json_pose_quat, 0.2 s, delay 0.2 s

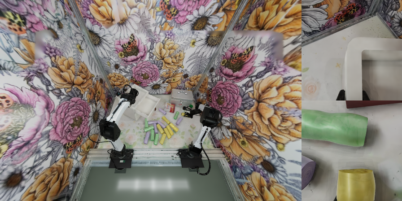R 393 -359 22, 20 53 -82, 92 -39 -3, 25. L 388 309 263, 44 59 -68, 86 -50 12, 17. Camera -128 55 901, 65 -1 -76, -1 -100 1
{"right": {"position": [0.393, -0.359, 0.022], "rotation": [0.177, -0.798, -0.523, -0.240], "gripper": 0.025}, "left": {"position": [0.388, 0.309, 0.263], "rotation": [0.151, -0.782, -0.476, -0.372], "gripper": 0.017}}

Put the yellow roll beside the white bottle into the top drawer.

{"right": {"position": [0.406, -0.291, 0.143], "rotation": [0.133, -0.795, -0.522, -0.280], "gripper": 0.010}, "left": {"gripper": 0.003}}
